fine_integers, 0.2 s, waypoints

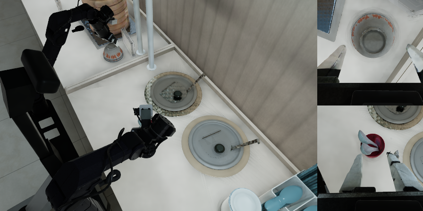R 311 -211 209, 42 61 -67, 83 -56 0, 40. L 477 427 107, 33 12 -94, 33 -94 -1, 101. Camera 113 -559 920, 33 47 -82, 81 -59 -1
31122,-21126,20866,-22663,-12100,-10105,4032,47727,42662,10696,-29855,-5043,-5388,10100

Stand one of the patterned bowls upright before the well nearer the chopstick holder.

31106,-21127,20880,-22657,-12078,-10107,3987,47906,42975,8844,-29636,-5050,-6234,10100
